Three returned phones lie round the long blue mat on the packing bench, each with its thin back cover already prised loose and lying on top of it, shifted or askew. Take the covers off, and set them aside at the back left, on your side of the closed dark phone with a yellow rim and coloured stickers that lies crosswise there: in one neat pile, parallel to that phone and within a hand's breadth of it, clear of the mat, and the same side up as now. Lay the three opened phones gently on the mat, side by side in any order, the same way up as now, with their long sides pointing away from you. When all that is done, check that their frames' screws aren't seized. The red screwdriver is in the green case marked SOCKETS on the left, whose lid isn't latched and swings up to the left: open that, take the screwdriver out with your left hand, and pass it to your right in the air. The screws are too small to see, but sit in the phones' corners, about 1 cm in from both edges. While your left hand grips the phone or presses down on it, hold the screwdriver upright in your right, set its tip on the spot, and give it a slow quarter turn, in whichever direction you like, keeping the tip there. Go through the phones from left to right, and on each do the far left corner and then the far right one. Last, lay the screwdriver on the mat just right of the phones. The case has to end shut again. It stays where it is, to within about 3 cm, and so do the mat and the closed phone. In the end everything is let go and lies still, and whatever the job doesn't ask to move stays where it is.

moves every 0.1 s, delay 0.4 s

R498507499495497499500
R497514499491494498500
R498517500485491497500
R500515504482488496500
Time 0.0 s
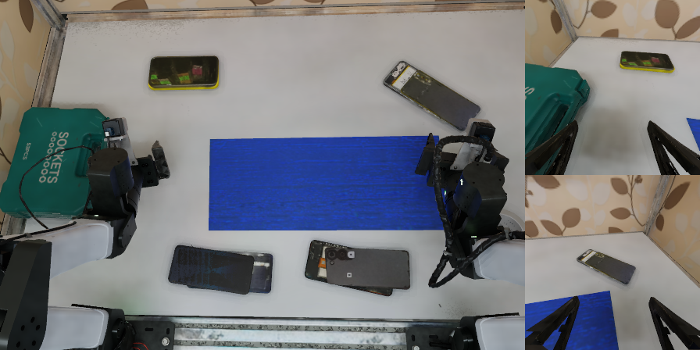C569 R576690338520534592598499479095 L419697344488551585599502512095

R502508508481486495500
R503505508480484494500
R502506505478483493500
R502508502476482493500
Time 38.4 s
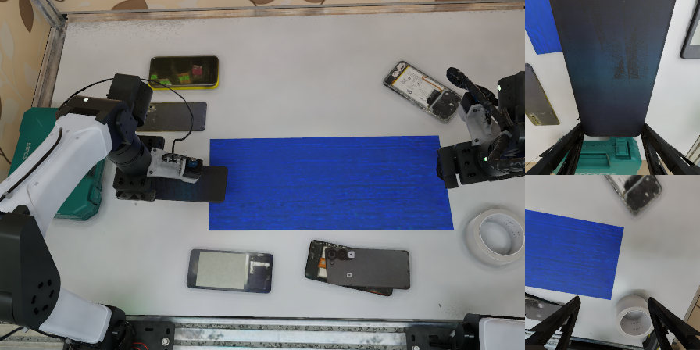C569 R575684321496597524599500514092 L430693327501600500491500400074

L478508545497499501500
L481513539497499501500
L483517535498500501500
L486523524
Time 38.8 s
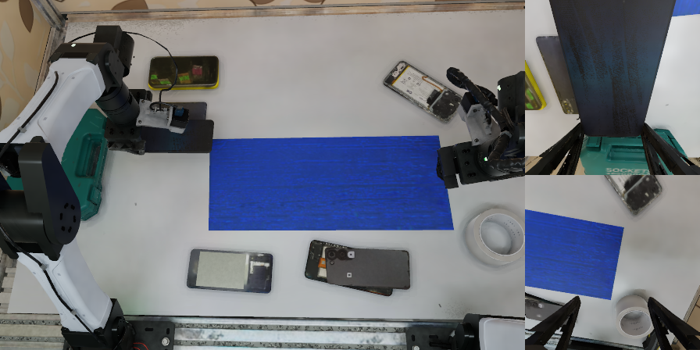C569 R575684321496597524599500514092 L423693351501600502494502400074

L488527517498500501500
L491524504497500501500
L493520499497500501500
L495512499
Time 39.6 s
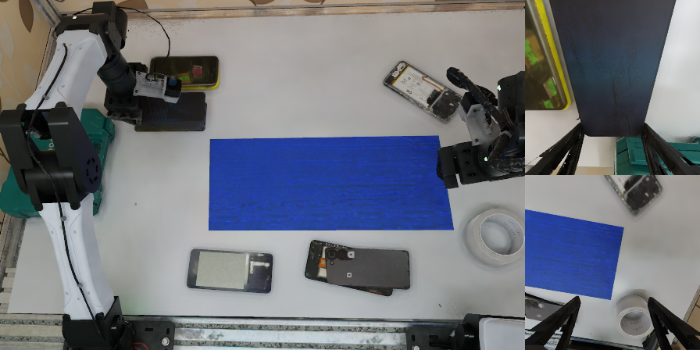C569 R575684321496597524599500514092 L418702370501600502496502400074

L495509496
L495509496
L496507497
L497504499
L499502500
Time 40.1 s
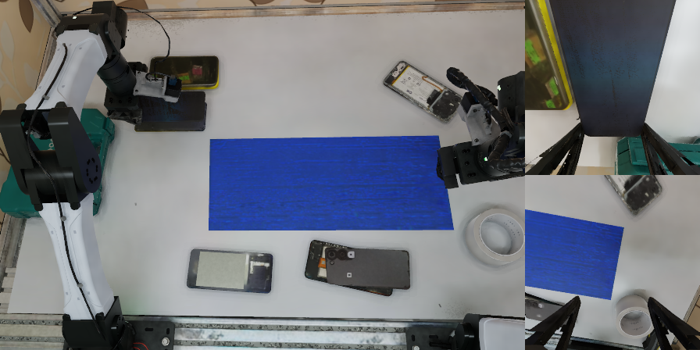C569 R575684321496597524599500514092 L417703370501600502496502400074

hold
hold
hold
hold
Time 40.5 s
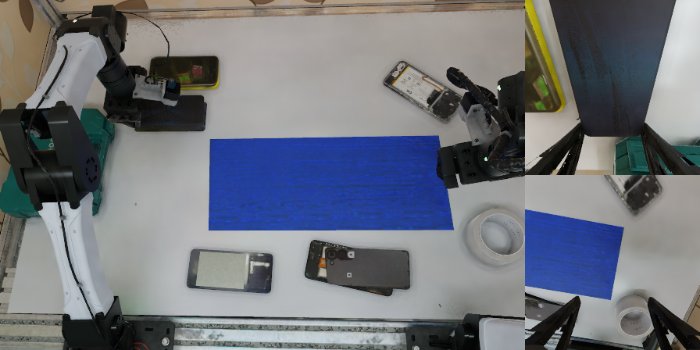C569 R575684321496597524599500514092 L416705369500600501496501400074

L500502501
L501505502
L501507502
L500508502
L500506501
L501506500
L501506498
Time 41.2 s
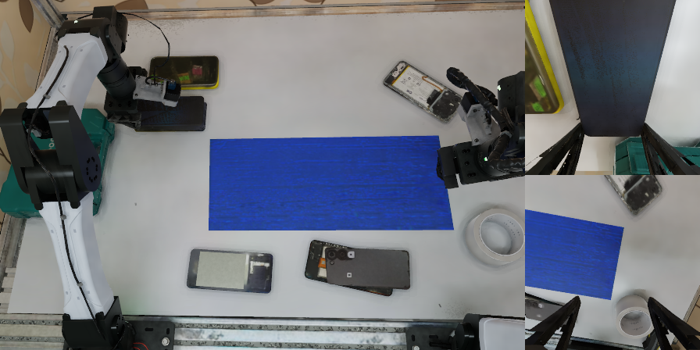C569 R575684321496597524599500514092 L416706370500600500496500400074

L501505498
L501502499
L500498502
L500497502
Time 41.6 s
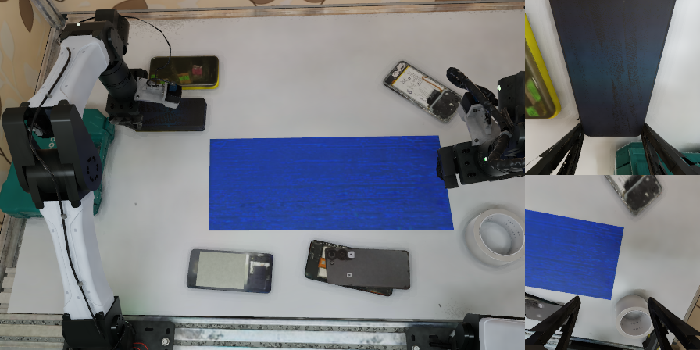C569 R575684321496597524599500514092 L416708370500600500496500400074

L501497501501500500520
L500497501501500500520
L501497501501500500513
L501497501
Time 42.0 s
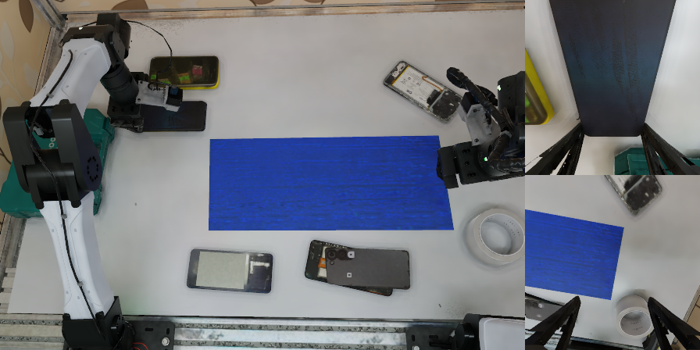C569 R575684321496597524599500514092 L416709369500600499496499400074

L500497500
L500497500
L501497500
L500496501
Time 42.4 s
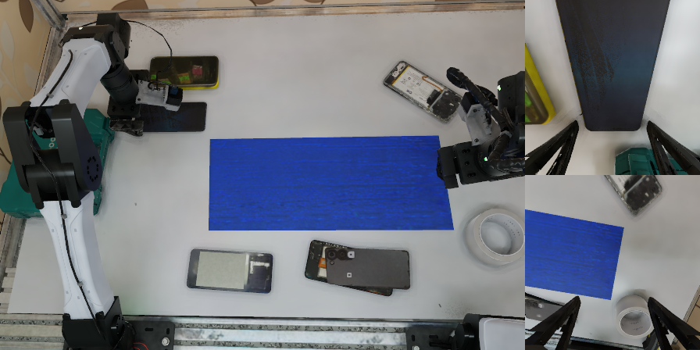C569 R575684321496597524599500514092 L416709369500600500496500400093

L501496501
L500496501
L500496501
L500496501
L500497501
L500497501
L500497501
L500497501
L500497501
L500497501
L500497501
L500498500
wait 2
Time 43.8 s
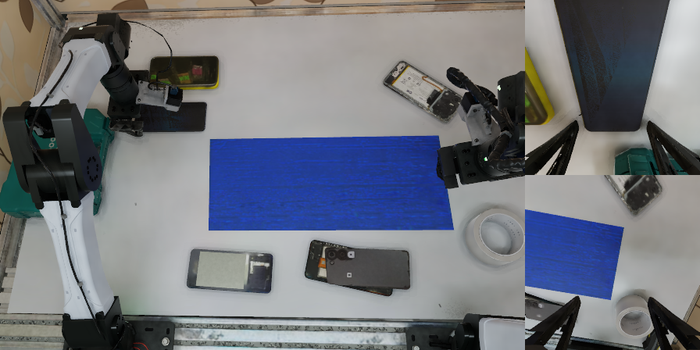C569 R575684321496597524599500514092 L416710369500600500496500400093

hold
L500498498
L501494497498500500500
L501490495
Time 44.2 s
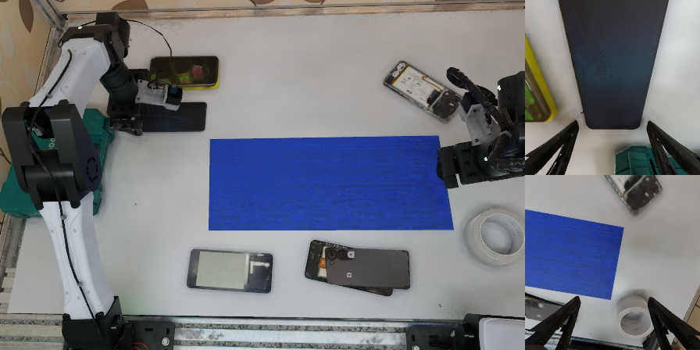C569 R575684321496597524599500514092 L416709369500600501496501400093

L501487494497500500500
L504482497499500499500
L507478501501499499500
L522473493502498498500
L536471483502497497500
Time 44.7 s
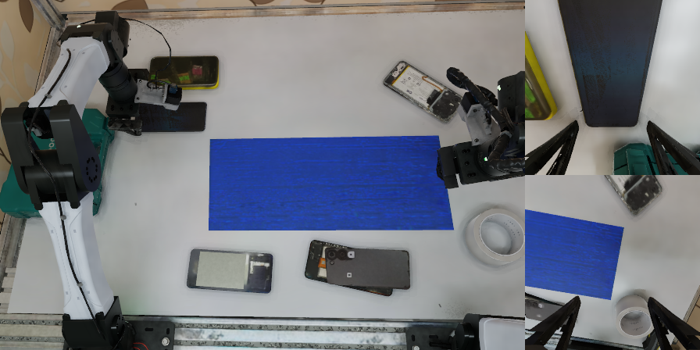C569 R575684321496597524599500514092 L416708369500600499496499400093

L557473470501498495500
L570478463500499493500
L575490461500498492500
L575499461499497491500
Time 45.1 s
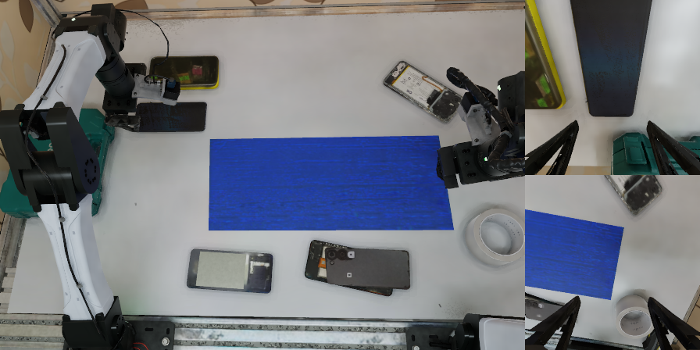C569 R575684321496597524599500514092 L418701368500600501497501400093

L574504460499496491500
L574505461499495491500
L574504461500495490500
L575503462500495490500
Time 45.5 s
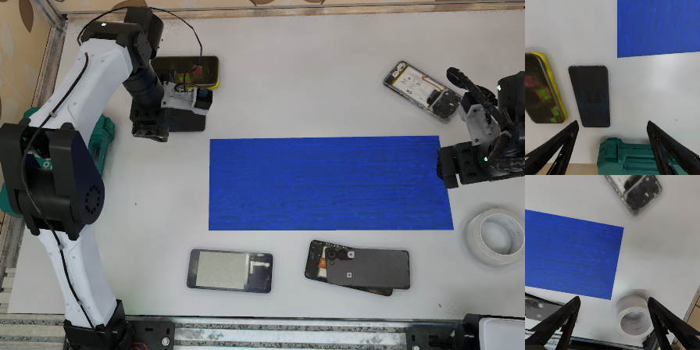C569 R575684321496597524599500514092 L438693355504600502494502400093

L574502462500495489500
L575502462499495489500
L574503461498495489500
L574503460498495490500
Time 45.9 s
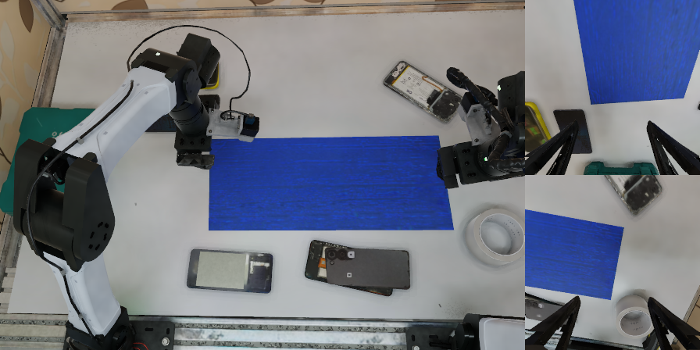C569 R575684321496597524599500514092 L461693339510600500492501400093

L574503459498495490500
L574503459498495490500
L573504459498495491500
L574505461498495491500
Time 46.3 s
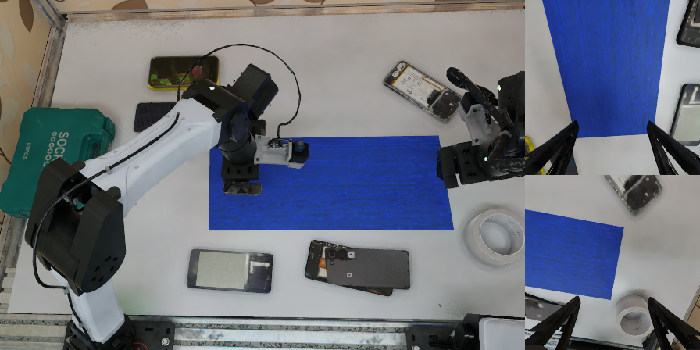C569 R575684321496597524599500514092 L484693325518598500491501400093

L576506462497495492500
L577510463497496493500
L575514463497496495500
L573515463498496496500
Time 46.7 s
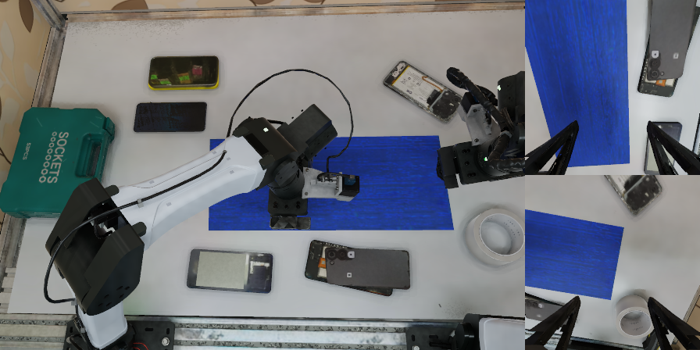C569 R575684321496597524599500514092 L505692308524597499490501400093

L566518468498496496500
L559520473499497497500
L547524481499497498500
L540527486
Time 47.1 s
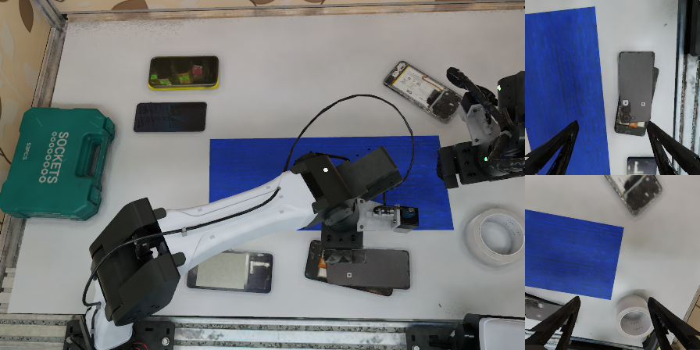C569 R575684321496597524599500514092 L527691293531595497489501401093

L524529493
L515528497
L508523501
L508520501
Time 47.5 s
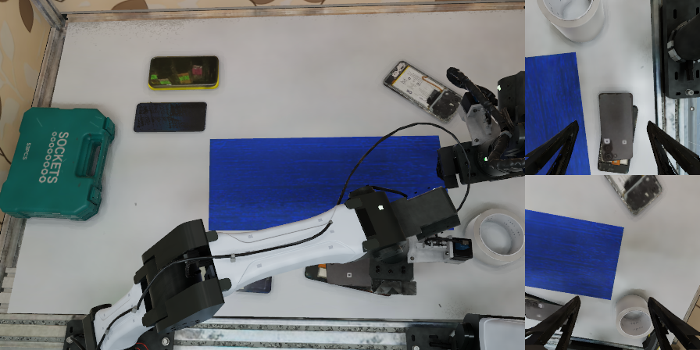C569 R575684321496597524599500514092 L545693282535593496488500401093

L507520501
L507520501
L506520500
L506520500
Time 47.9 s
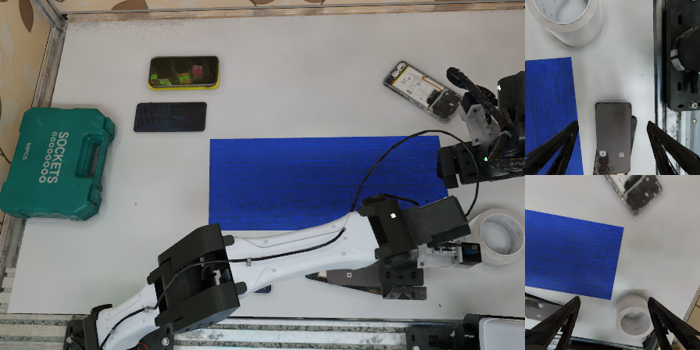C569 R575684321496597524599500514092 L548696281535593496490500400093

L505518500
L503511500
L502503501
L502498501
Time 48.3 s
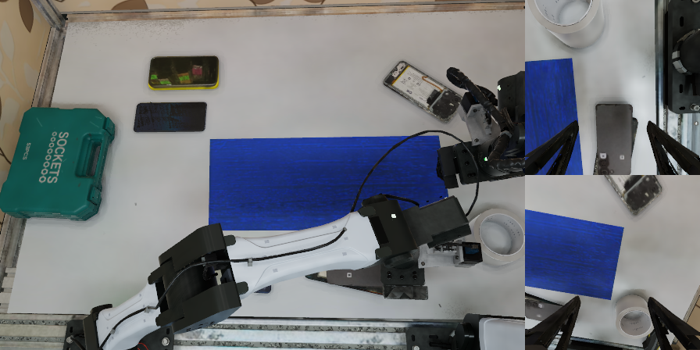C569 R575684321496597524599500514092 L548697281536593497491500400093

L501498500
L500498500
L499498500
hold
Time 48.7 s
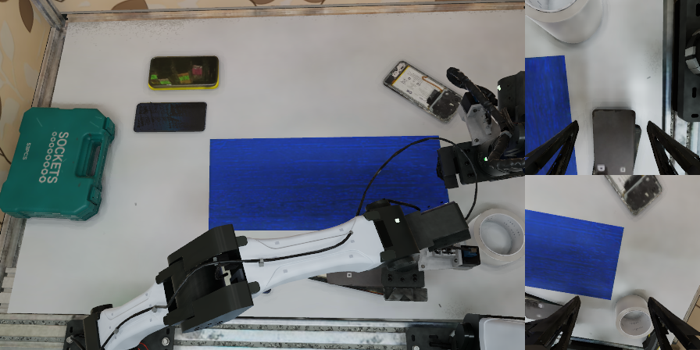C569 R575684321496597524599500514092 L549701281534594497491500400093

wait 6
L504502500501499499500
L508505500501498498500
L507513499
L505522498
L502527498500499500500
L500526499
L502521500500499501500
